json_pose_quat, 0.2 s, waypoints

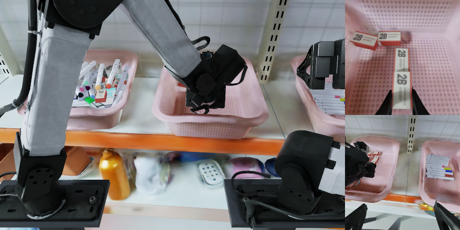R 108 -271 234, 84 3 -54, 3 -100 -1, 92. L 332 -98 24, 76 -9 -64, -10 -99 2, 23. Camera -246 -16 425, 78 2 -62, 1 -100 -2
{"right": {"position": [0.108, -0.271, 0.234], "rotation": [0.013, -0.876, -0.009, -0.481], "gripper": 0.092}, "left": {"position": [0.332, -0.098, 0.024], "rotation": [0.031, 0.905, -0.044, 0.422], "gripper": 0.023}}

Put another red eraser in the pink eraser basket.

{"right": {"rotation": [0.013, -0.876, -0.008, -0.481]}, "left": {"position": [0.335, -0.087, 0.010], "rotation": [0.005, 0.902, -0.048, 0.429], "gripper": 0.013}}
